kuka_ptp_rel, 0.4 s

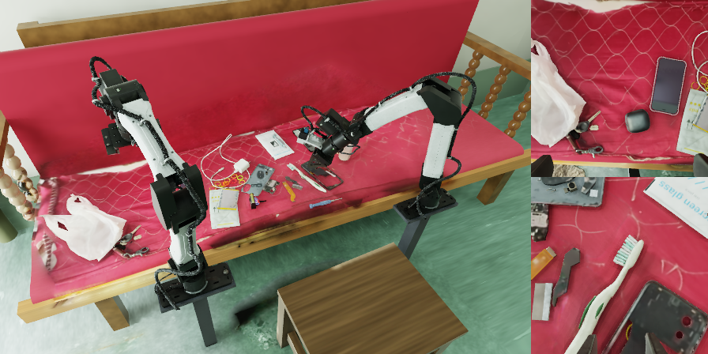R joints 45 97 54 -13 0 -2, 289 -109 66, 40 40 -82, 73 -68 2, 33. L joints 13 77 99 -83 5 11, 276 449 320, 49 2 -87, 2 -100 -2, 94. Camera -549 413 925, 67 -27 -69, -38 -93 0

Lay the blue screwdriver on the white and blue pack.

R: PTP_REL {A1 3.89, A2 -7.68, A3 -7.60, A4 -1.21, A5 -4.57, A6 -6.16}
R: GRIP(33.1)
